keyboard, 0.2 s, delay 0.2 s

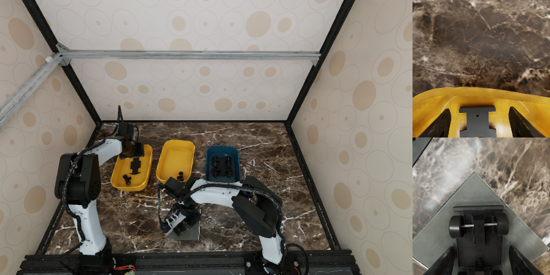R -78 847 270, -19 97 -15, -69 -2 72, 63. L -348 826 598, -6 89 46, 99 -1 15, 67. Camera 866, 1 76 65, 100 -2 0

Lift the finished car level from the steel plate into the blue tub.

R> s1 L> x3
